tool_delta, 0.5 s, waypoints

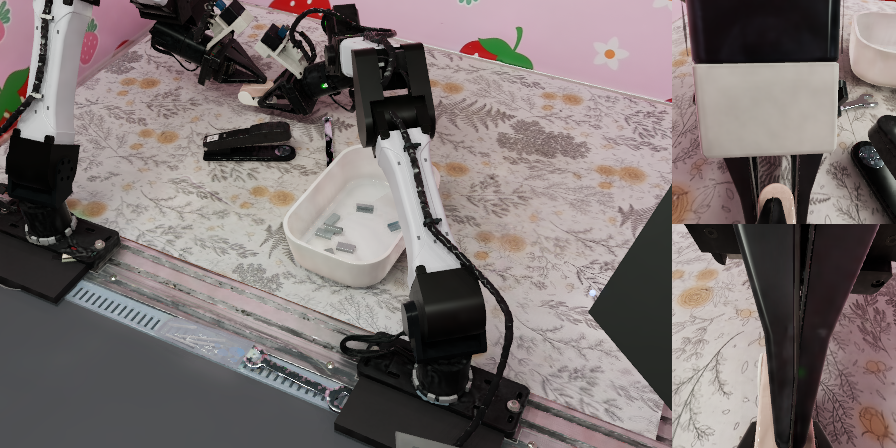R -131 756 1129, -86 46 22, 25 0 97, 27. L -145 718 1136, 89 34 -30, -31 0 -95, 0. Camera 795, -1 69 73, 100 2 0

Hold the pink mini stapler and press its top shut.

R496501498499498502473 L509499490501499502500
